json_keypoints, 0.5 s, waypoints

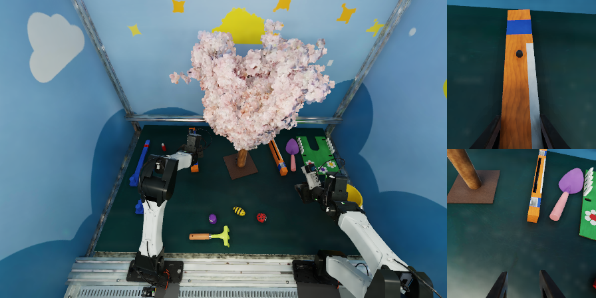R 299 -269 120, 72 27 -64, 34 -94 -1, 33. L 568 223 30, 76 11 -64, 15 -99 1, 36. Camera -126 62 870, 64 0 -77, 1 -100 1
{"right": {"points": [213.2, -301.1, 197.5, 290.1, -244.2, 120.4, 308.2, -293.9, 120.0]}, "left": {"points": [477.2, 209.3, 106.8, 572.6, 195.0, 30.2, 564.2, 250.2, 29.8]}}

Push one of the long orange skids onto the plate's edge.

{"right": {"points": [266.7, -282.3, 169.6, 329.5, -190.1, 114.0, 369.4, -243.9, 110.5]}, "left": {"points": [387.7, 179.3, 146.7, 479.6, 186.7, 69.2, 475.8, 206.4, 69.1]}}
